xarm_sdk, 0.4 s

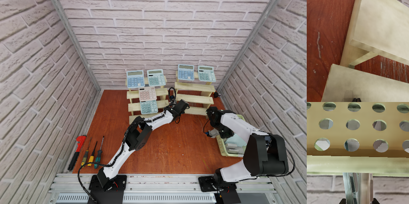R 248 -429 118, -7 -76 -65, 100 -6 -3, 24. L 470 -126 79, 73 -23 -64, 7 -91 40, 0. Camera -48 60 799, 63 0 -78, 0 -100 1
right.set_servo_cartesian([247.9, -429.4, 117.8, -177.1, 49.7, 88.8])
right.set_gripper_position(225)
left.set_servo_cartesian([470.3, -125.7, 79.3, 147.7, -40.7, 26.9])
left.set_gripper_position(0)

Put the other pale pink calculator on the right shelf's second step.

right.set_servo_cartesian([248.4, -428.0, 164.9, -176.2, 49.4, 88.4])
right.set_gripper_position(0)
left.set_servo_cartesian([459.9, -118.5, 52.2, 153.8, -38.7, 22.3])
